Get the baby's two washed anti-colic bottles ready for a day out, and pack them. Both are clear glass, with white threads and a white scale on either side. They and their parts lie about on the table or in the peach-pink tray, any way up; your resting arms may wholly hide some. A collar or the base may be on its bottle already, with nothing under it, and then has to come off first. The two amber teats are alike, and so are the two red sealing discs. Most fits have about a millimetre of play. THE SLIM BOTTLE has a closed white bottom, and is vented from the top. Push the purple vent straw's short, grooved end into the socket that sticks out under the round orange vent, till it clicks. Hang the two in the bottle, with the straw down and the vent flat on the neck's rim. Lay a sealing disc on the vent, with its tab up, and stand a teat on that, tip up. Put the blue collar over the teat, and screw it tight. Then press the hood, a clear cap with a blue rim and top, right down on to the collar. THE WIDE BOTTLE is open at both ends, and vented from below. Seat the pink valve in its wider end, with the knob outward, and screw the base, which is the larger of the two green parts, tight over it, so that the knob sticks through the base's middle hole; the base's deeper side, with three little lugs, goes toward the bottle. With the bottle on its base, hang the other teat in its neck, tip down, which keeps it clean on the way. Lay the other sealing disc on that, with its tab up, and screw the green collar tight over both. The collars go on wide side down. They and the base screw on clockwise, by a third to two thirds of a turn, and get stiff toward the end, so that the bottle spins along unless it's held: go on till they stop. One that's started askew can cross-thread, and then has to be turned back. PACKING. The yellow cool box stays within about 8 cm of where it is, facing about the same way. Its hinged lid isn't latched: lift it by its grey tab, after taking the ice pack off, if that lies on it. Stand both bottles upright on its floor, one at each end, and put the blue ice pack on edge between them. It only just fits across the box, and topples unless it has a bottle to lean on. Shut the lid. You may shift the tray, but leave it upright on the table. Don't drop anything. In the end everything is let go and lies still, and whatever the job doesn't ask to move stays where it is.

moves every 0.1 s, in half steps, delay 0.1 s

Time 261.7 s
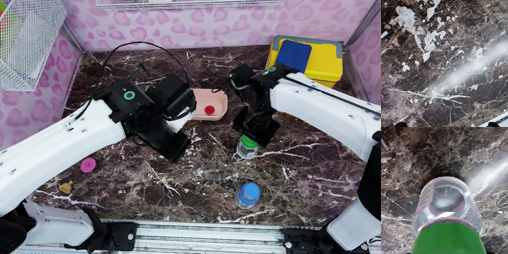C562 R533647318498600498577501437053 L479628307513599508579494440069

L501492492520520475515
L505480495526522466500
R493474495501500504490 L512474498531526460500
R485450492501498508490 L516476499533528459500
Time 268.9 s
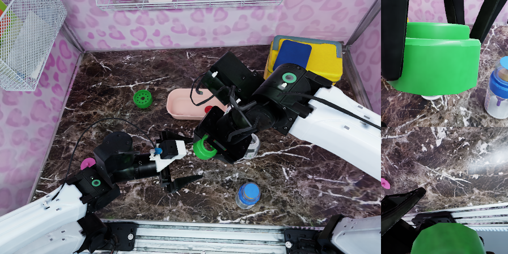C562 R500615299449586500572543446053 L492625298594527519517509402091

hold
L500502500500502502460
L498504498500502502460
L498502498500502502460
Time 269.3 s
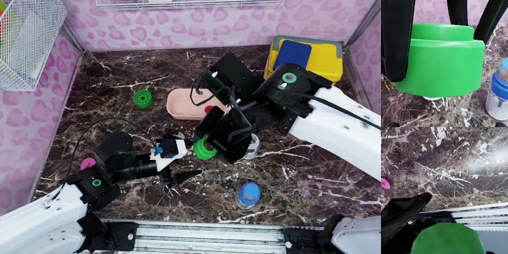C562 R500615299449586500572543446053 L492625298594527519517509402062

L501502496500502500460
L500502498500502500460
L500502498500502500477
hold
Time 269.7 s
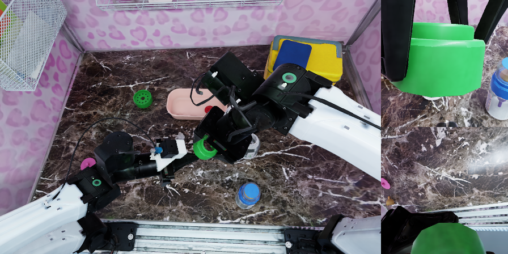C562 R500615299449586500572543446053 L492625298594527519517509402002

hold
hold
hold
hold
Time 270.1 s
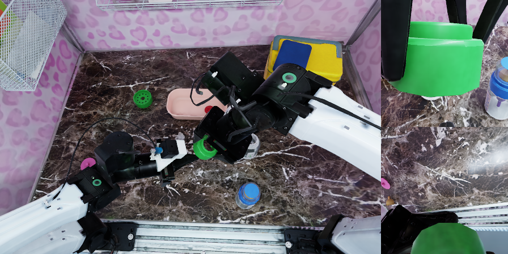C562 R500615299449586500572543446053 L493625298594527518517509402000

hold
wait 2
L500500500502500500540
L500500500502500500540
L498500500500500500540
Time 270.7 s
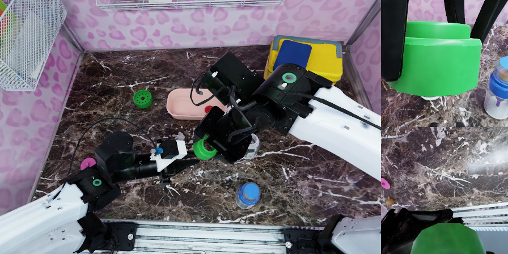C562 R500615299449586500572543446053 L493626298594527518516509402027

L498500500500498500540
L498500500500500500540
L500500500500500500525
L498500502500498500510
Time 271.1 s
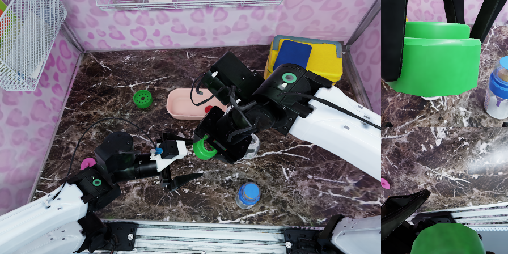C562 R500615299449586500572543446053 L493626298594527518516509402085

hold
hold
hold
hold
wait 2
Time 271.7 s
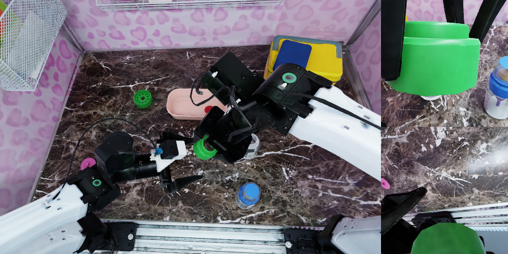C562 R500615299449586500572543446053 L493625298595527518516509402091

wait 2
L478494496
L459490491
L461492490
L464500484495504503500
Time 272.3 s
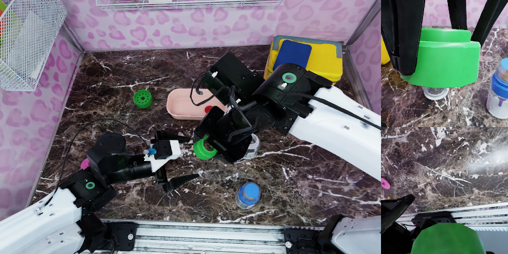C562 R500615299449586500572543446053 L489622298595525521519512403091

L469514481491508507500
L467514480491508507500
L473512481493508505500
L479512478493510505500
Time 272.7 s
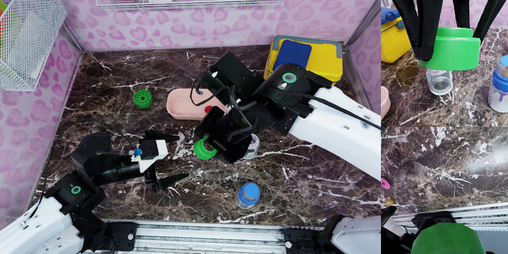C562 R500615299449586500572543446053 L483621298594525523520512403091

L487514482493508505500
L486512484493508505500
L486508486493508503500
L484504487495506503500
